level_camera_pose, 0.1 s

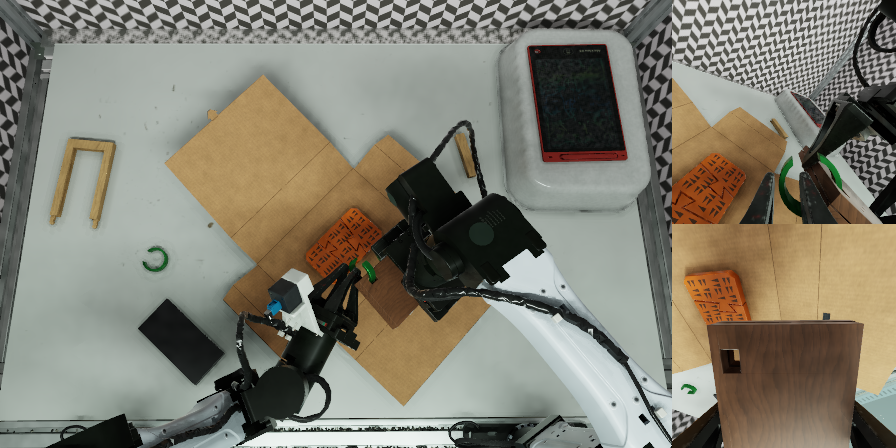R 102 690 97, -20 98 -6, 65 9 -75, 80. L 23 682 101, 47 2 88, 74 -55 -38, 17. Camera 851, 1 97 25, 100 -1 0
R526672274480598494565509425080 L506671275547502588574445462017

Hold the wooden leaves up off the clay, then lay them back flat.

R526672274480598494565509425065 L502669272547501588574444462017
